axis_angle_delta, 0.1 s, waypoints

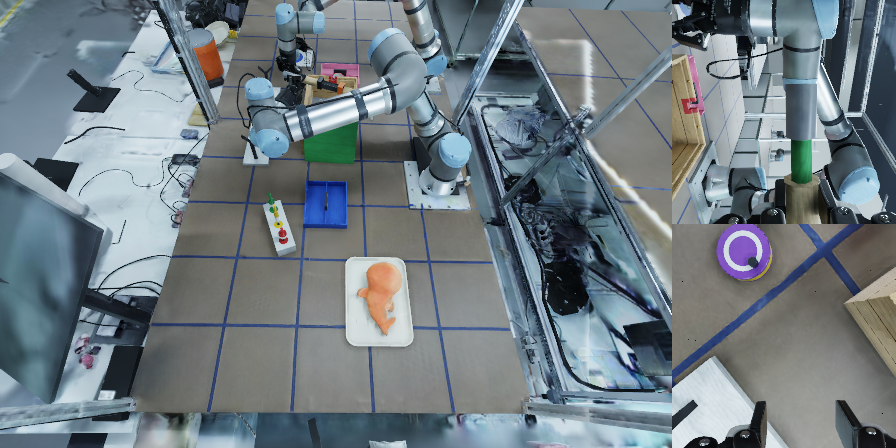R 659 -157 111, 4 -9 -100, -80 60 -8, 48. L 561 191 356, -34 -94 -2, 0 -2 100, 24. Camera 455 1131 1014, -2 -48 -87, -100 -1 3

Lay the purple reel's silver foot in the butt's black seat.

right position: -1.9 -9.4 -4.0; rotation: -0.52 0.71 -0.48 17.3; gripper: 4.8
left position: 0.0 0.1 0.0; rotation: -0.31 0.95 0.06 0.2; gripper: 0.0
